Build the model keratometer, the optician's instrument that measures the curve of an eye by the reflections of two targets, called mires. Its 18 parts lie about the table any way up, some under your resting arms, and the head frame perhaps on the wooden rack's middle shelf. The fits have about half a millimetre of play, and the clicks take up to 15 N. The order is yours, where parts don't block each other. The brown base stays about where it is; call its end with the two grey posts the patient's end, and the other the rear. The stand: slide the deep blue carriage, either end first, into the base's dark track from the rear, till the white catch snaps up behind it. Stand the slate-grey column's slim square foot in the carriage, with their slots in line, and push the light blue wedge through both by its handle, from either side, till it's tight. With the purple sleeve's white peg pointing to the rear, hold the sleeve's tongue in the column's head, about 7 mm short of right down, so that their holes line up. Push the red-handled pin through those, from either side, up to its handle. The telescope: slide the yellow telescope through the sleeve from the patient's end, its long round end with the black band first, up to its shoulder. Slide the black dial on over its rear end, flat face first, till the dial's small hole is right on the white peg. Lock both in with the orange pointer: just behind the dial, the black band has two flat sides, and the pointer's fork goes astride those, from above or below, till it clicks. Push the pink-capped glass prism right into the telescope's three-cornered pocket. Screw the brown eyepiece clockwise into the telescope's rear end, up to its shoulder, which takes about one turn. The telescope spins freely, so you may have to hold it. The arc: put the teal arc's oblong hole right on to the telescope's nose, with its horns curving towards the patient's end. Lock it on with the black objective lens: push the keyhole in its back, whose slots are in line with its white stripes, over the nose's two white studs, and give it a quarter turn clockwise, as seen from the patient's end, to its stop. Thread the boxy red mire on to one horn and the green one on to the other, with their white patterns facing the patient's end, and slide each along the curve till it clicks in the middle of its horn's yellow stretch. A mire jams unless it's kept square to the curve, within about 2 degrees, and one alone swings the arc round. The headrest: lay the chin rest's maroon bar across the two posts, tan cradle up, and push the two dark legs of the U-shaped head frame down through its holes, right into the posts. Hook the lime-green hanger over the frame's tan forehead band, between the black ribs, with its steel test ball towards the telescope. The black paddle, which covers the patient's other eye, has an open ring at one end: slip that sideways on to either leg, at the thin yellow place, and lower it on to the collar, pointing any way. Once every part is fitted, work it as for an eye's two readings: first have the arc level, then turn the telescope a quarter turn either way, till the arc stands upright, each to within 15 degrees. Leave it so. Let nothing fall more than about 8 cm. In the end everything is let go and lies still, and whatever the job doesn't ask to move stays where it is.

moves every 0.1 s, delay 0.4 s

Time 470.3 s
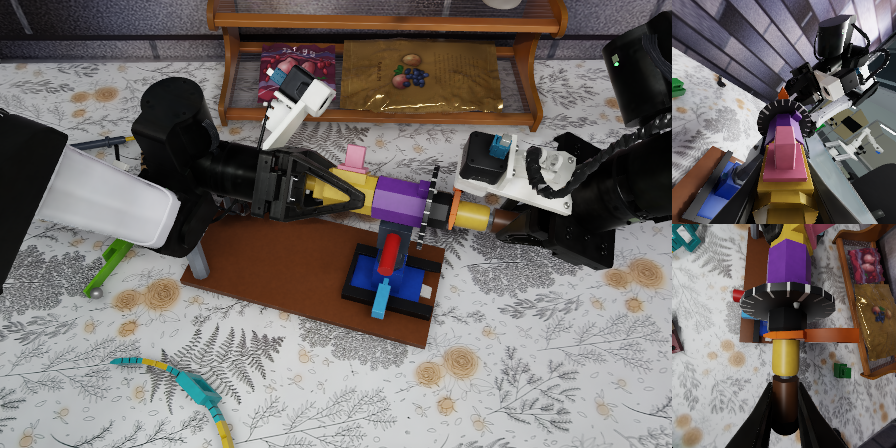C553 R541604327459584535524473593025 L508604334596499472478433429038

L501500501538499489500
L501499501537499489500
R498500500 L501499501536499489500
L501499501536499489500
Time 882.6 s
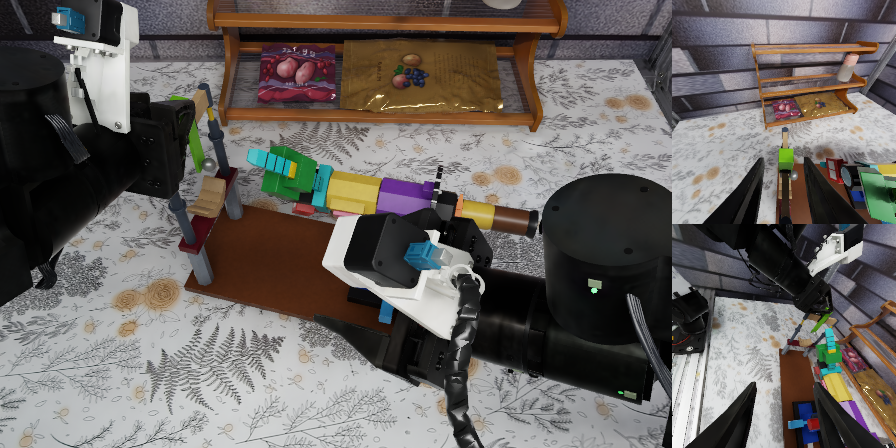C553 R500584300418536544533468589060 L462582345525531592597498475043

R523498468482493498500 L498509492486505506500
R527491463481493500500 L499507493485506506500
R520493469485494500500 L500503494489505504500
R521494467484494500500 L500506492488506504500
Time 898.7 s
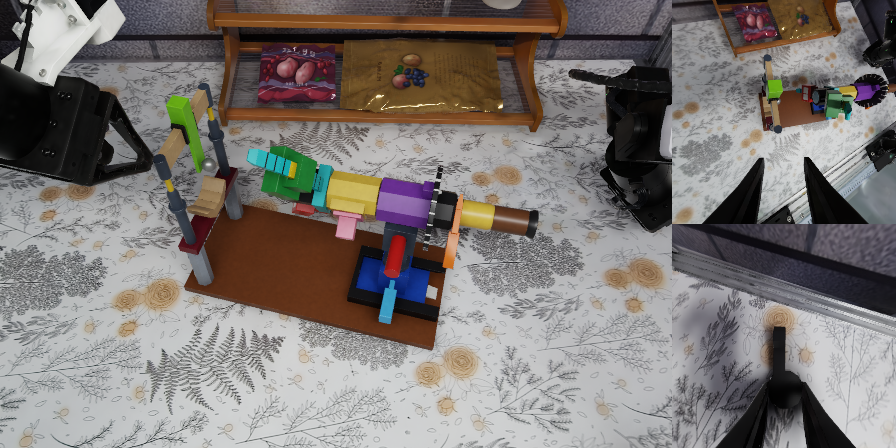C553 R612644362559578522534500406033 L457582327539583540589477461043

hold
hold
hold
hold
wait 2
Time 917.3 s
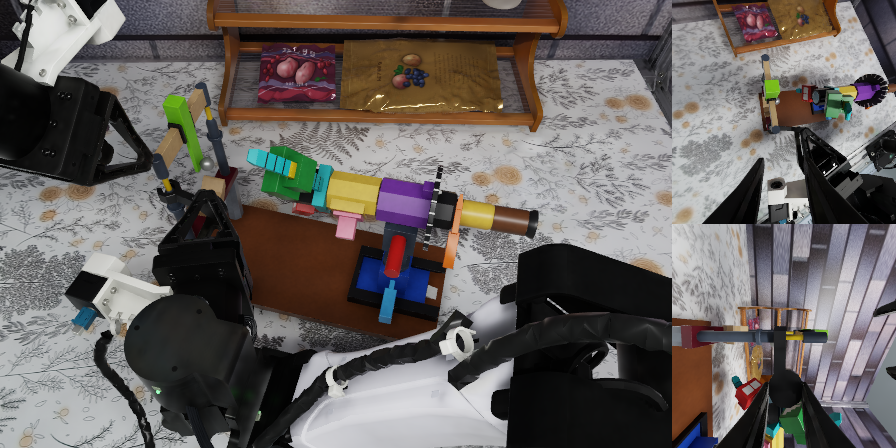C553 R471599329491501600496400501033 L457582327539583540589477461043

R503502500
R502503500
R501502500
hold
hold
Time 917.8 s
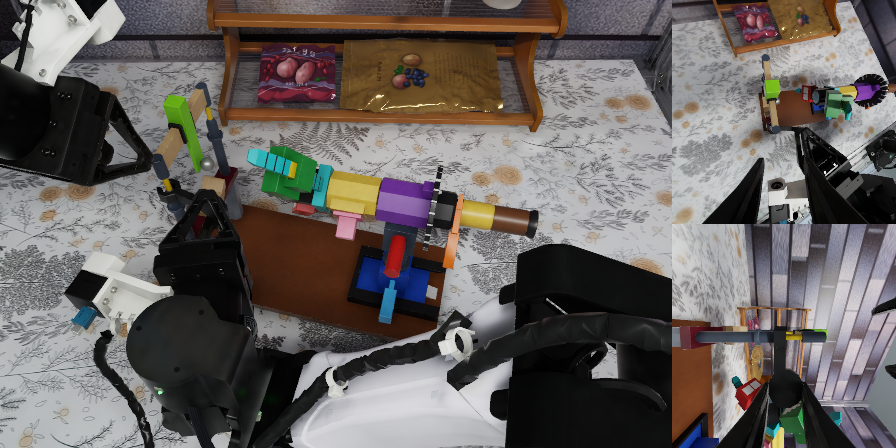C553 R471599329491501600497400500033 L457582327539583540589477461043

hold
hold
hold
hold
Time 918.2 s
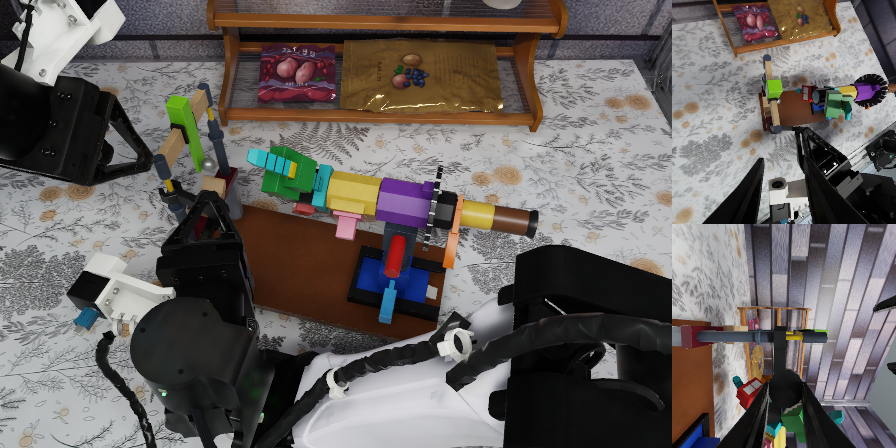C553 R471600329491501600497400500033 L457582327539583540589477461043

R500503500
R501506500
R501508500
R501509500
R500506500
R500504500
R500502500
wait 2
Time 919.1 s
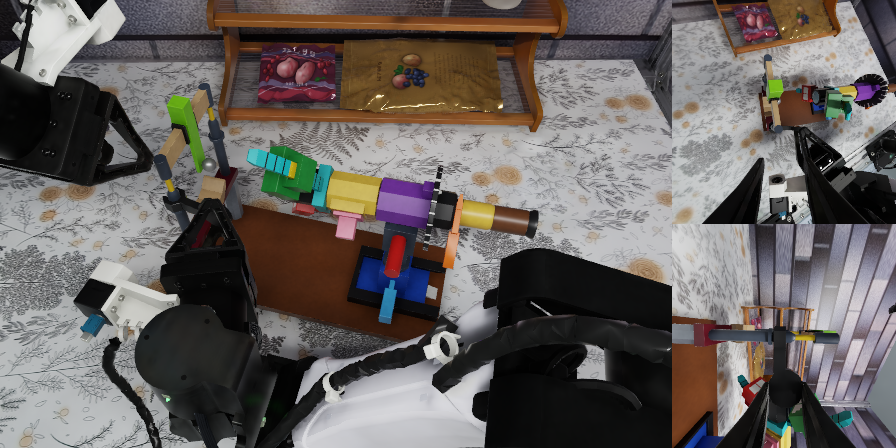C553 R471602329491501600496400501033 L457582327539583540589477461043

hold
hold
hold
hold
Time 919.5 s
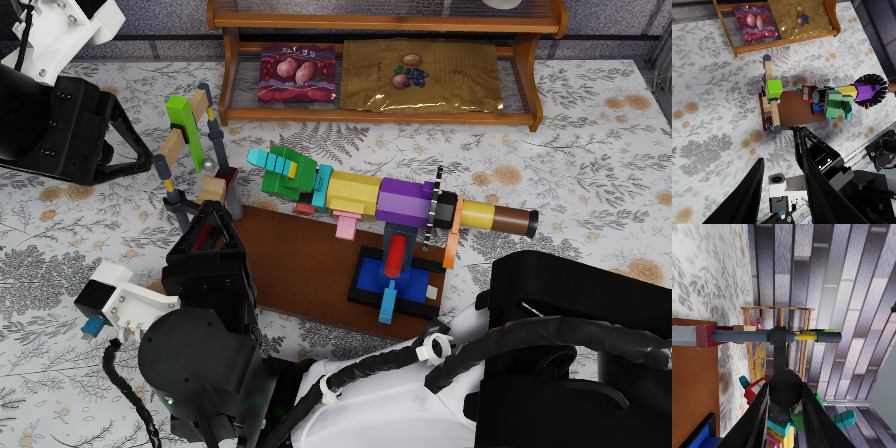C553 R471603329491501600497400500033 L457582327539583540589477461043

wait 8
R500501500499500500536
R500501500499500500536
R500501500499500500530
hold
R500498500
R500497500
R500497500
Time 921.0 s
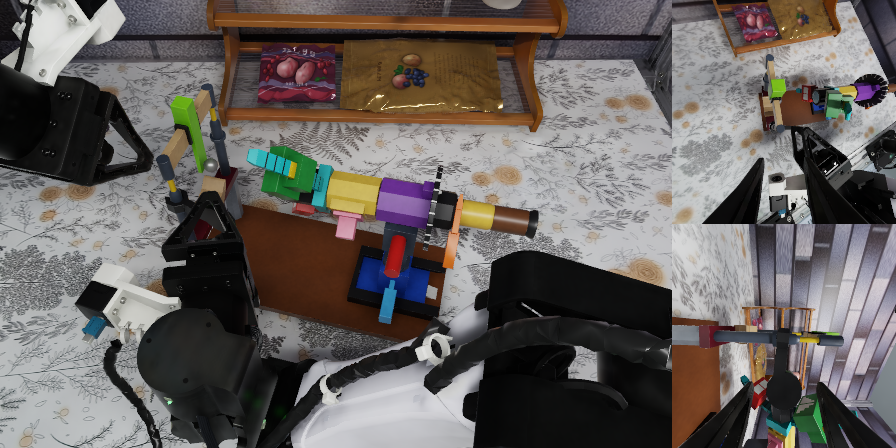C553 R471604329491501600497400501067 L457582327539583540589477461043

R500497500
R500496500
R500496500
R500497500
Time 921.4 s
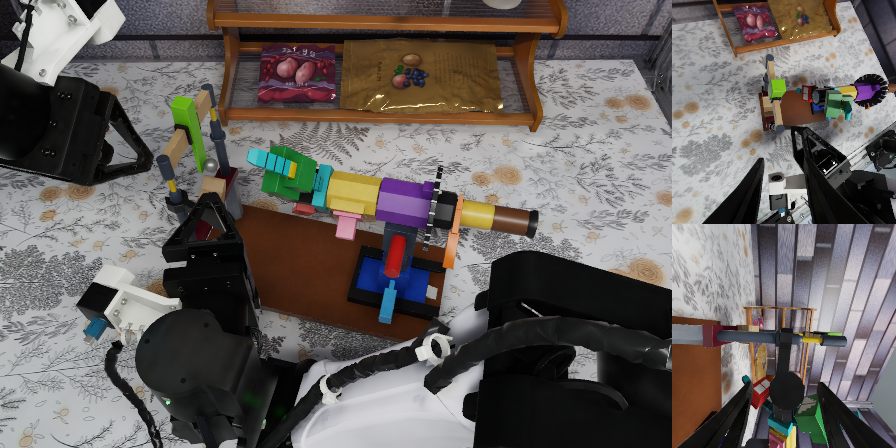C553 R471604329491502600497400501067 L457582327539583540589477461043

R500497500
R500497500
R500497500
R500497500
R500497500
R500497500
R500497500
R500497500
R500497500
R500497500
R500497500
R500497500
R500497500
R500497500
R501497489
R501498479
R502500465
R503504455499499499500
R504505464
R505510474497500498460
R504516482494499497460
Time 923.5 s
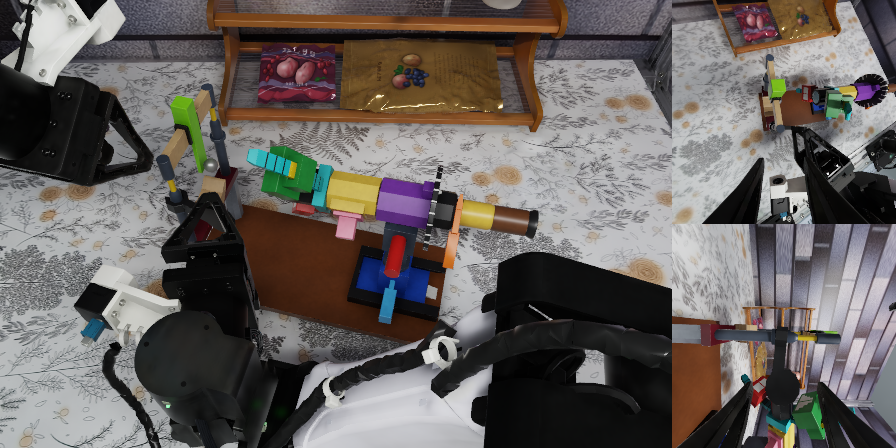C553 R472603328491502600498400501067 L457582327539583540589477461043

R505524486492499495460
R506529487491498494472
R507532487489497493481
R509534488488497492500
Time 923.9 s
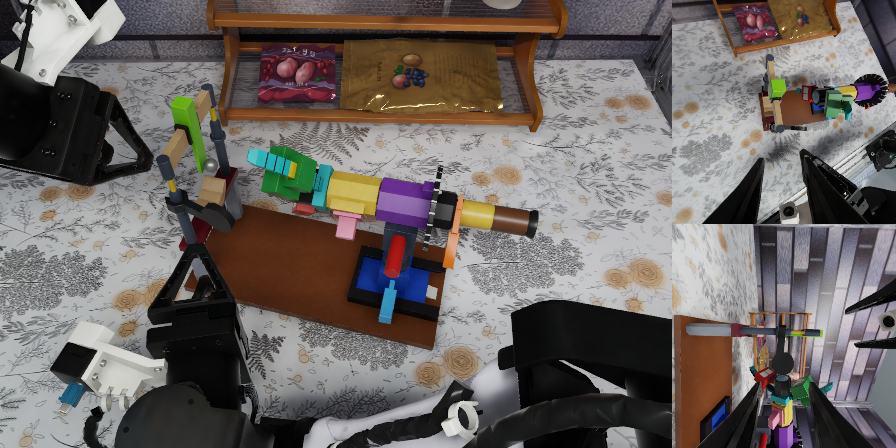C553 R470603315486502599498400502050 L457582327539583540589477461043

R514533490487499492500
R517533490487500492500
R522531491486501492500
R525529491486503493500
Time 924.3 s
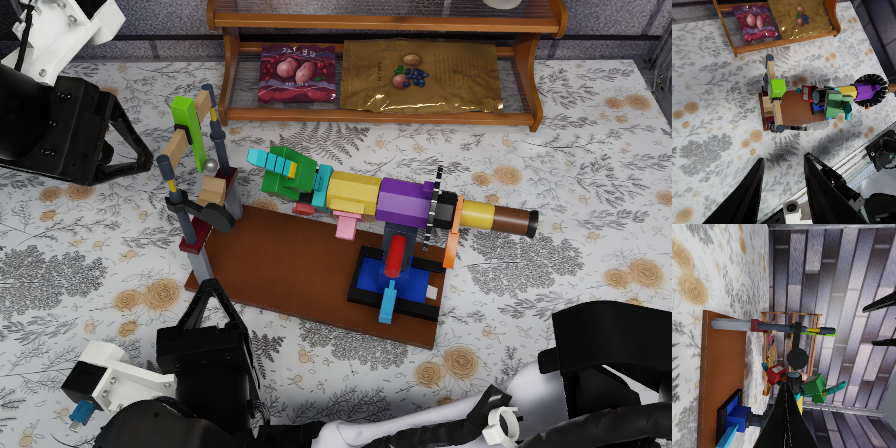C553 R471609313484512598496401511000 L457582327539583540589477461043

R531525491485505493500
R535524492485507493500
R543522492485509492500
R548520492485511491500
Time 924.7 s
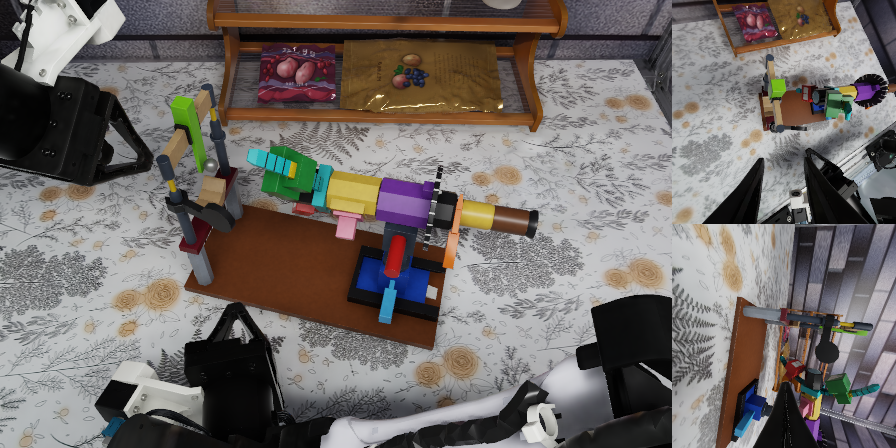C553 R477617311486525596489403524000 L457582327539583540589477461043

R538515495490509492500
R541512497491511492500
R544511497491513491500
R543508497492513491500
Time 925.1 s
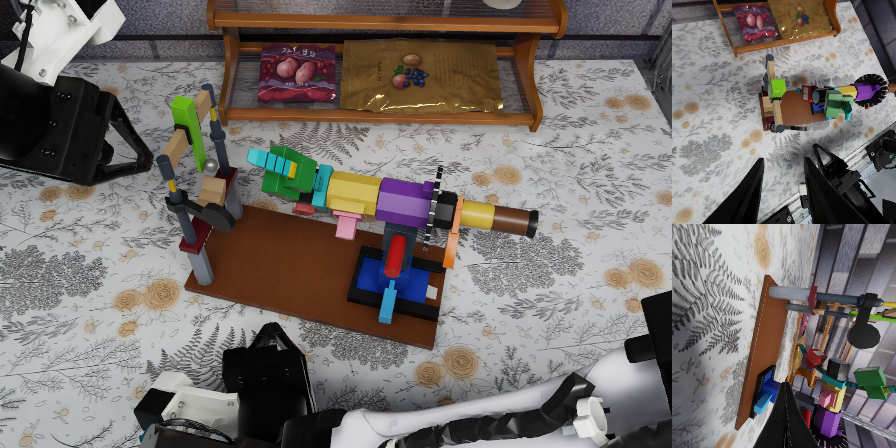C553 R484622309491538592488408537000 L457582327539583540589477461043

R545509500493513491500
R544511501493512491500
R542512503494511491500
R538512501495509490500
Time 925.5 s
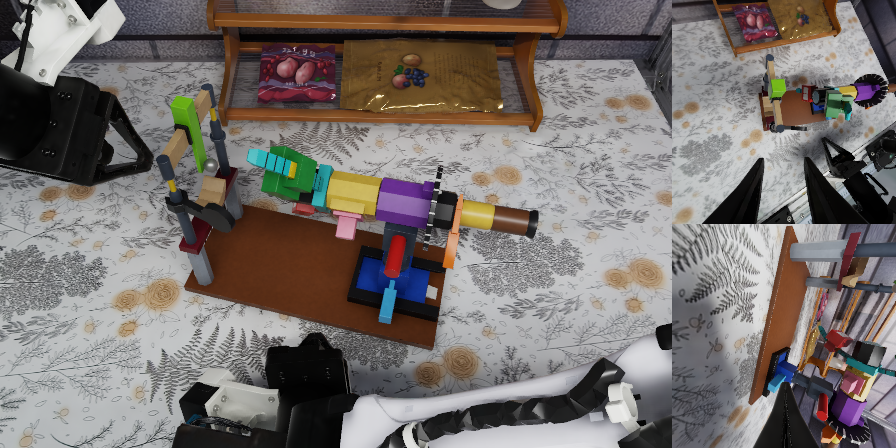C553 R497626308504549587488414549000 L457582327539583540589477461043

R529514502497506491500
R521515504498503492500
R516515506499501493500
R513515506499500493500
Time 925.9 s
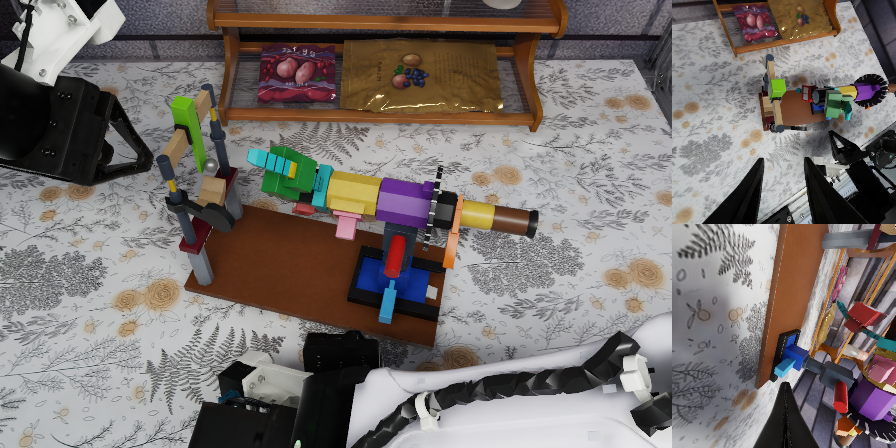C553 R506628309516554583493417556000 L457582327539583540589477461043

R509513505500499493500
R508513504500498493500
R509514504499498492500
R510515504499498491500
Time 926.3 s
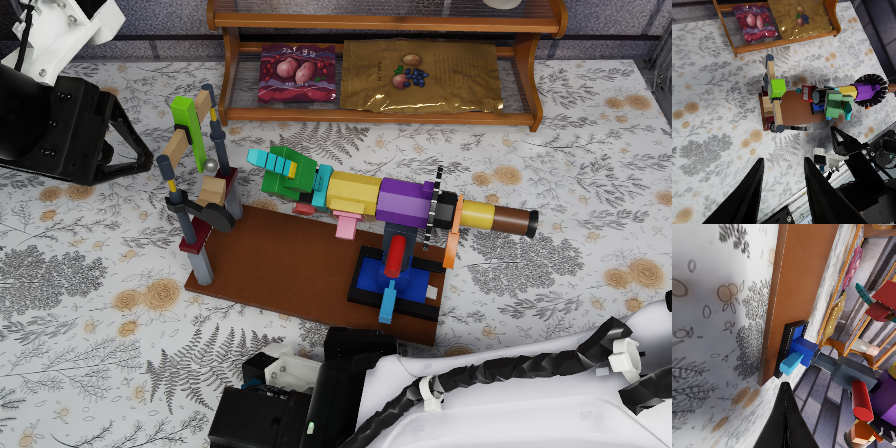C553 R511631311520556581494418558000 L457582327539583540589477461043

R509513503499499491500
R508512501499499491500
R509511499499499491500
R509511499499498491500
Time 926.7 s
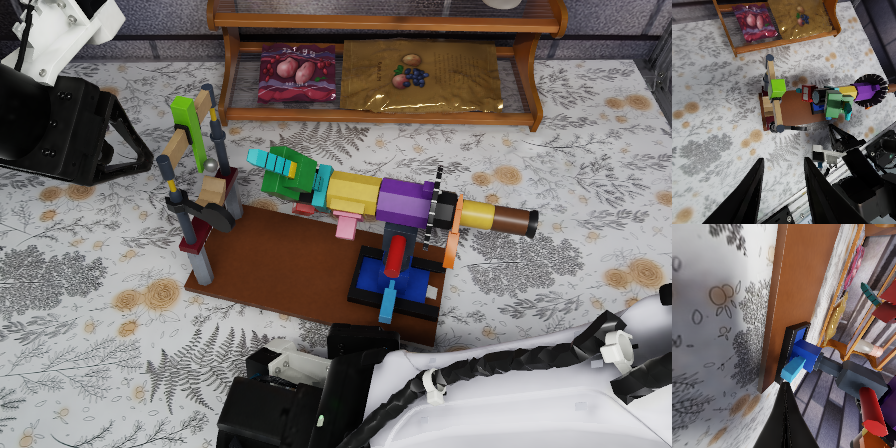C553 R511633312519556581496418557000 L457582327539583540589477461043

R509511498499499490500
R510511498499499490500
R510509498499499491500
R508504499500499493500
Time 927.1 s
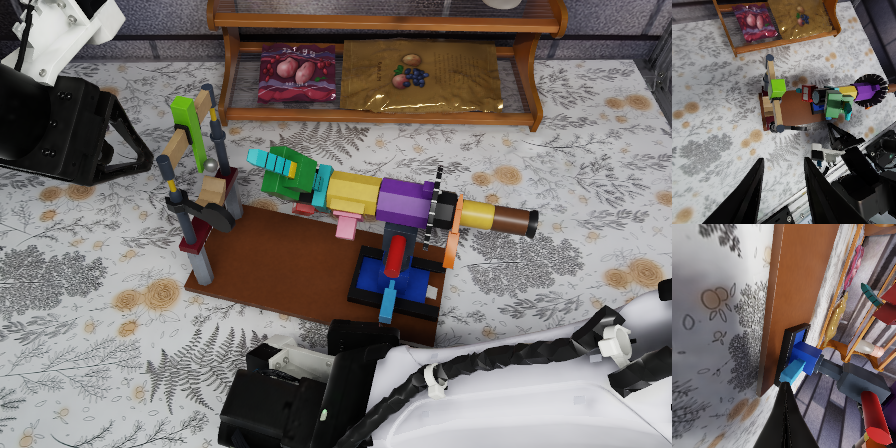C553 R511633314519556581497418557000 L457582327539583540589477461043

R505501500500499496500
R503499500
hold
hold
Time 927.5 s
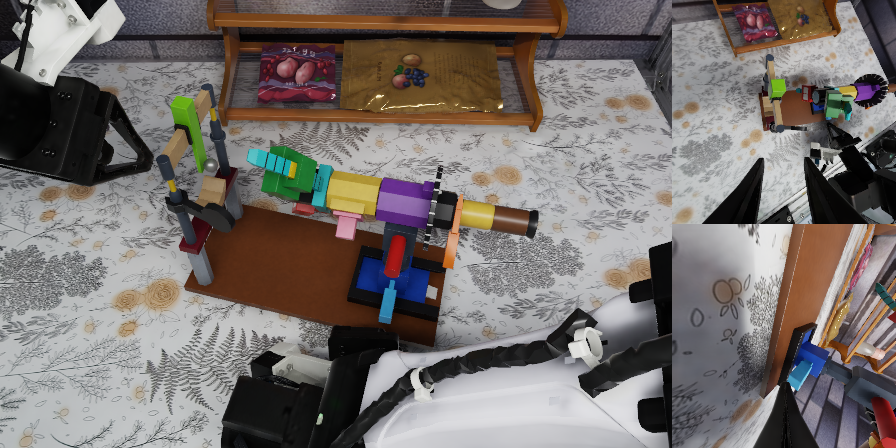C553 R512636313521556580492419558000 L457582327539583540589477461043

hold
hold
hold
hold
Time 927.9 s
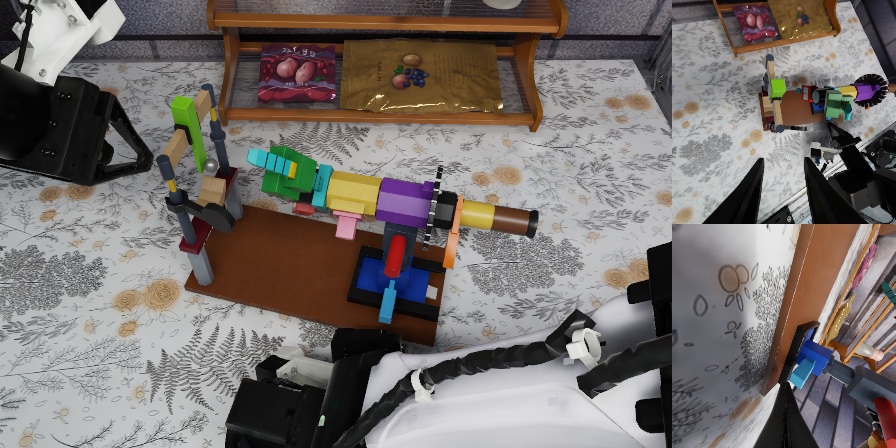C553 R513636313522556580489420559000 L457582327539583540589477461043

hold
hold
R500498503501500500500
R500497506
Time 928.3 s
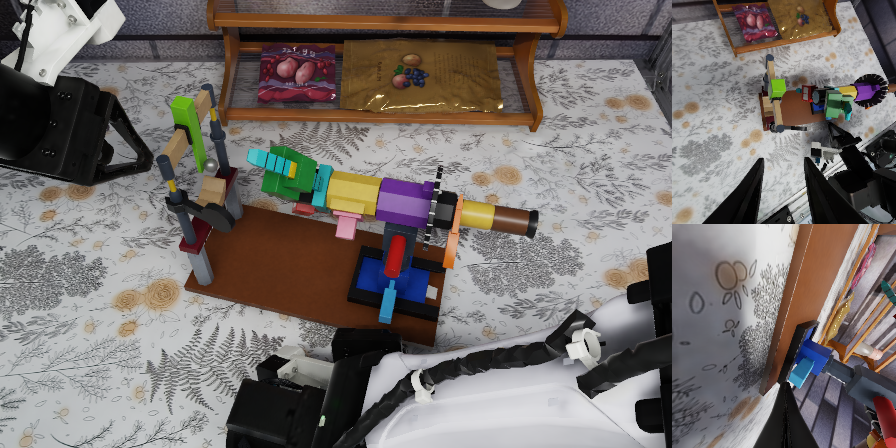C553 R514636313522555580489419558000 L457582327539583540589477461043

R500497507
R500498508
R499498507
R499498507
R498496508502500502500
R498495509503501503500
R497494508503501503500
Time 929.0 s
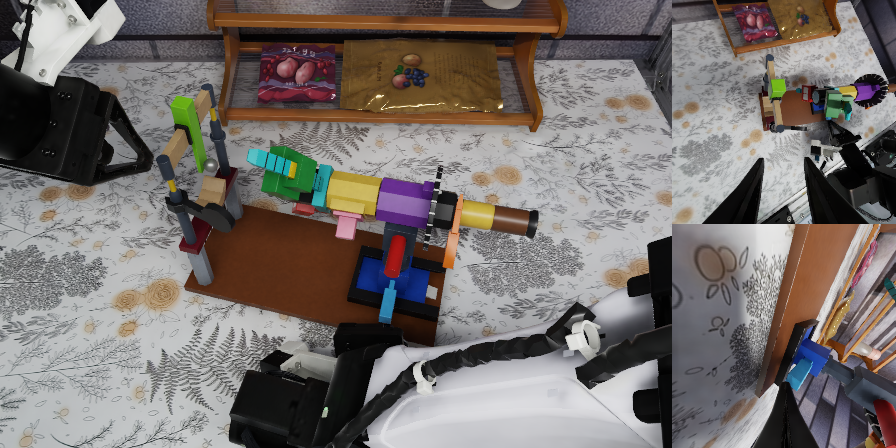C553 R515636315524554581487420558000 L457582327539583540589477461043

R498493507503501503500
R499492507504501503500
R499492508505502503500
R500492508505502503500
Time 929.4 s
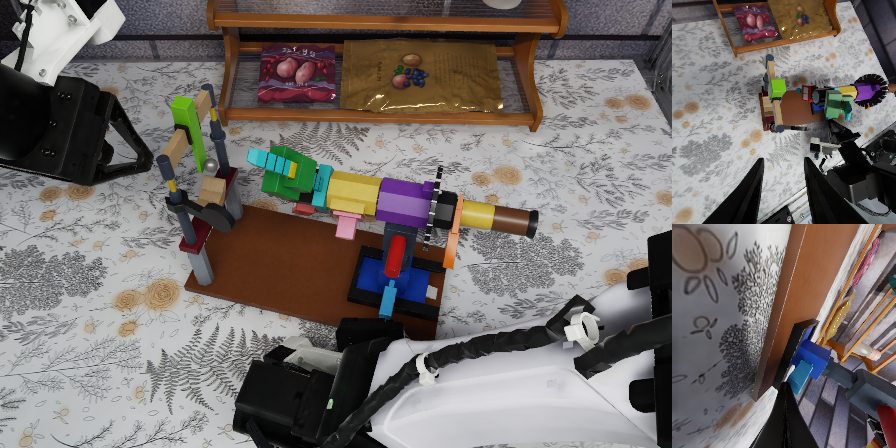C553 R515636316524554581486420558000 L457582327539583540589477461043

R499492508504502503500
R500492507504502503500
R501492507504502502500
R500494503503502503500
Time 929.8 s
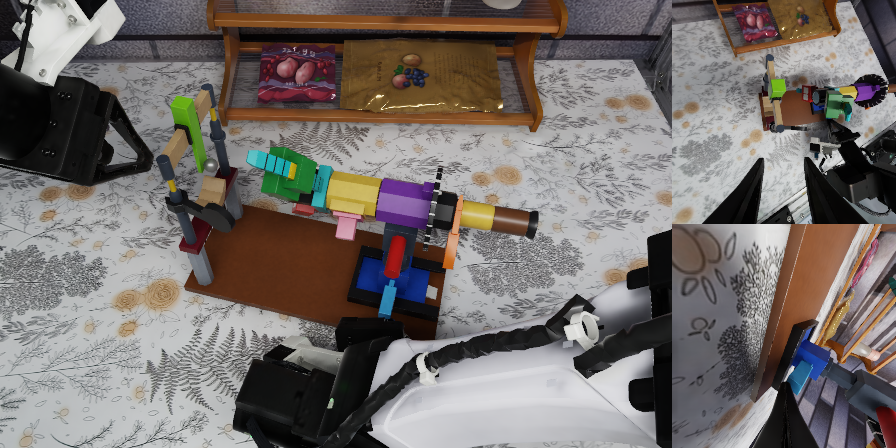C553 R515636316524554581486419558000 L457582327539583540589477461043

R498495500502501503500
R498496498501501503500
R498497497501501503500
R496497496501501503500
R494496494501500504500
R491496492501500504500
R491496494501500504500
R493496497501500503500
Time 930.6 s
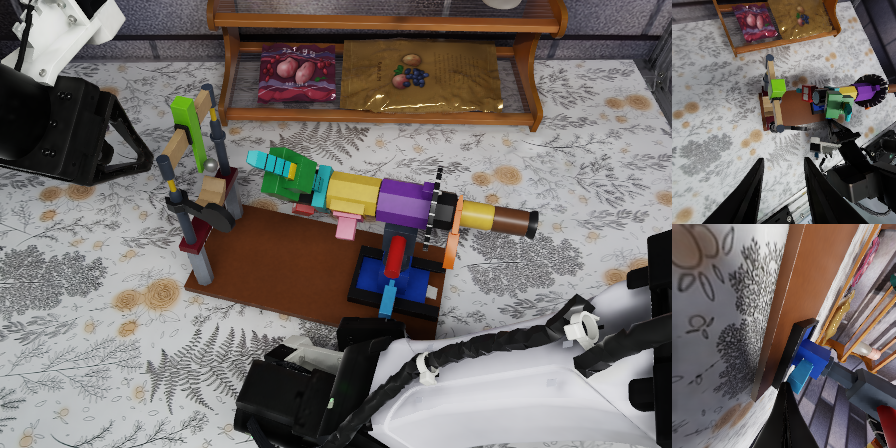C553 R516636316525554581487419558000 L457582327539583540589477461043

R493497500501501504500
R493497500501501504500
R493497500501501504500
R493497500501500503500
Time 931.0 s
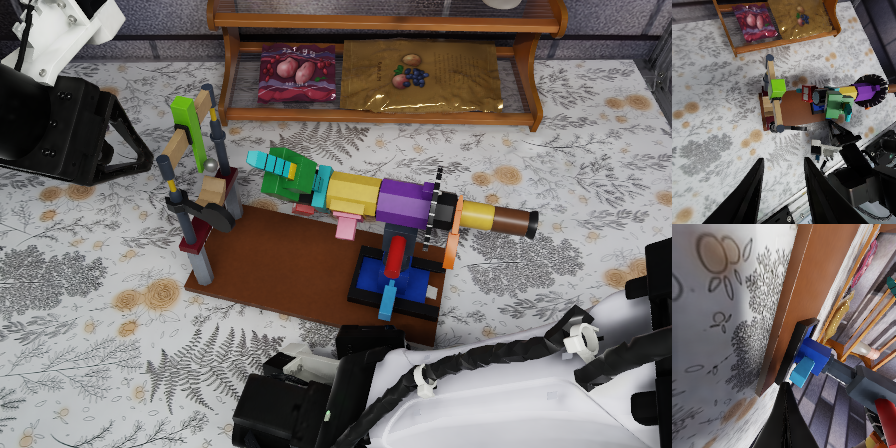C553 R515636314524554581486419557000 L457582327539583540589477461043

R494497500
R496499500
R498499500
R498499500
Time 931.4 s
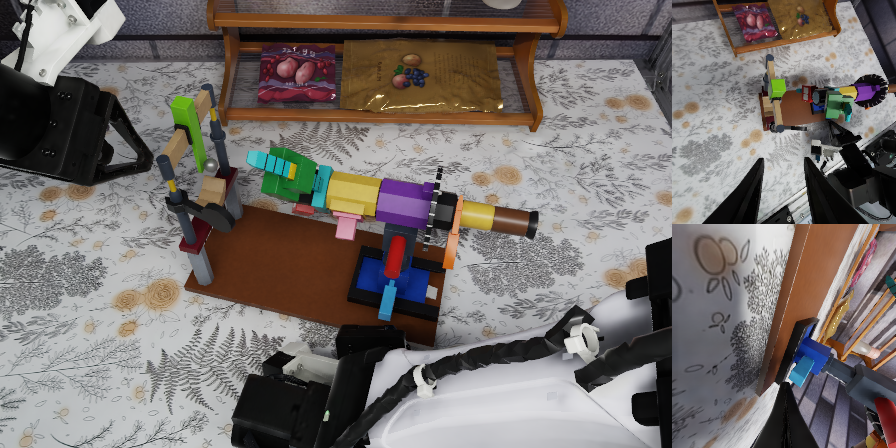C553 R515636314524553581487419557000 L457582327539583540589477461043

hold
hold
hold
hold
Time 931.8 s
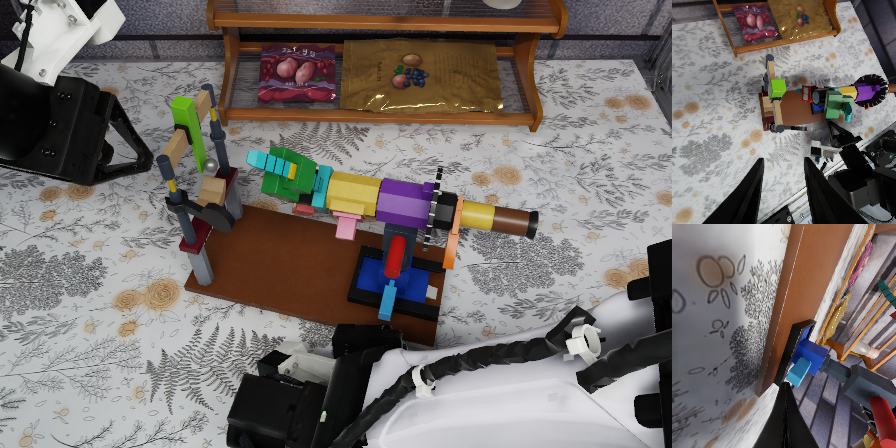C553 R514635314523553581488419557000 L457582327539583540589477461043

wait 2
R499494495
R497487490
R497476485
R498468482
R504456489
R508447496499501500500
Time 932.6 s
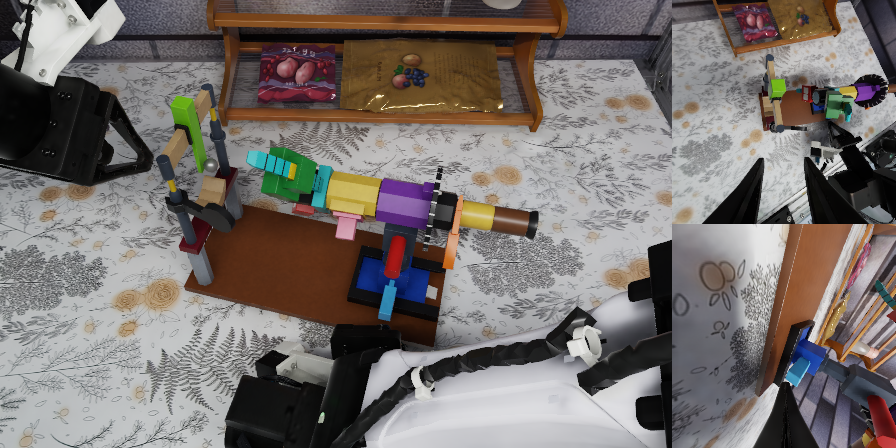C553 R513635314523553581489418557000 L457582327539583540589477461043

R513449511
R517457521
R516475519498500497500
R511488510498499496500
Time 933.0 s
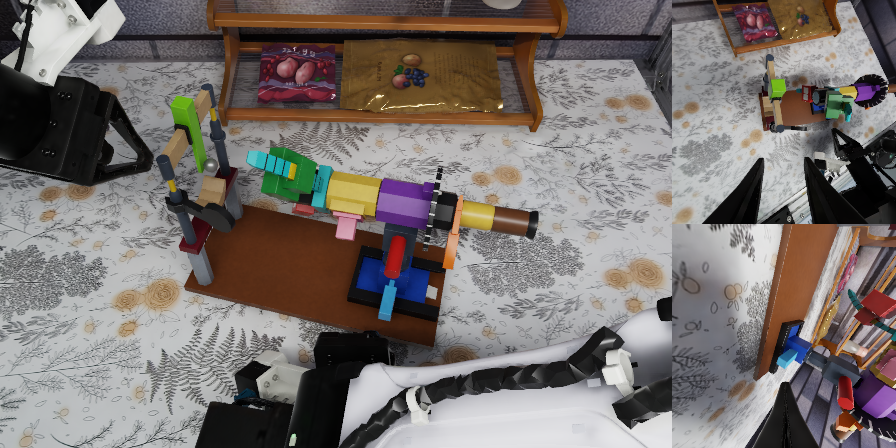C553 R510628309521553582488418556000 L457582327539583540589477461043

R503494502499498497500
R501496500
R501495500
R501495500
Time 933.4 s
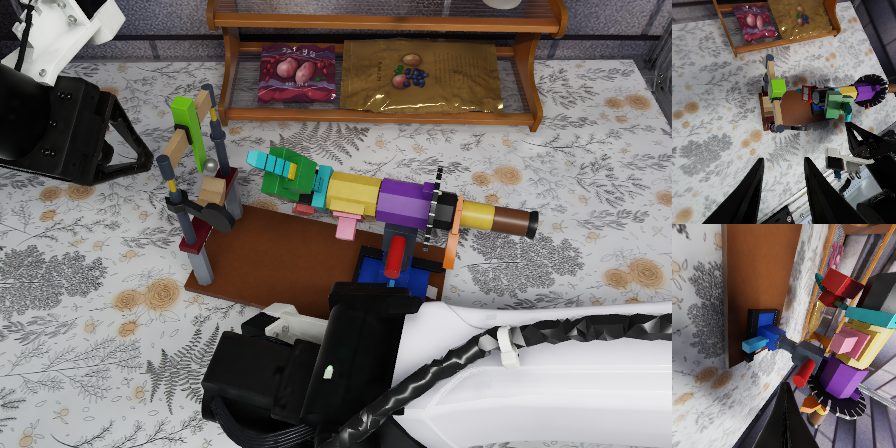C553 R513615314522554582492418556000 L457582327539583540589477461043

R501496500
R501496500
R501496500
R501498500
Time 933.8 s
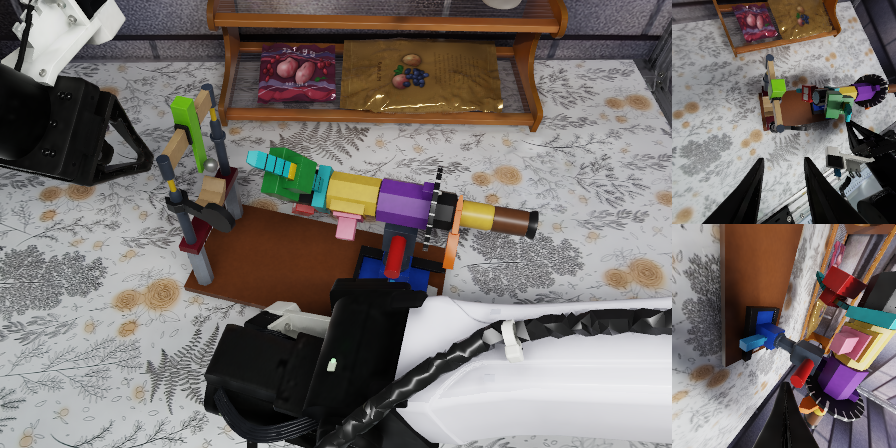C553 R513615315523554581489418557000 L457582327539583540589477461043

hold
hold
hold
hold
